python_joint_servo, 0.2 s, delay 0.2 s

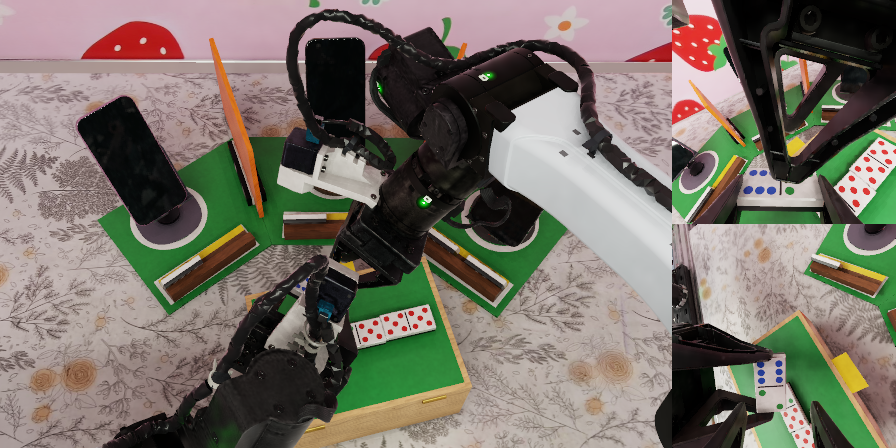R joints 32 118 109 -71 -37 -33, 317 3 186, -19 59 -79, 88 -25 -40, 48. L joints -59 86 36 26 -39 3, 291 29 162, 90 -28 -32, -38 -88 -30, 53. Camera 6 7 759, 53 0 -85, 0 -100 0
right.servo_j([0.552, 2.055, 1.908, -1.243, -0.637, -0.574])
right.gripper.move(0.048)
left.servo_j([-1.031, 1.498, 0.622, 0.449, -0.677, 0.048])
left.gripper.move(0.053)

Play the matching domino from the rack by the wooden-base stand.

right.servo_j([0.582, 2.080, 1.846, -1.174, -0.674, -0.551])
left.servo_j([-1.031, 1.498, 0.619, 0.449, -0.677, 0.048])
left.gripper.move(0.043)
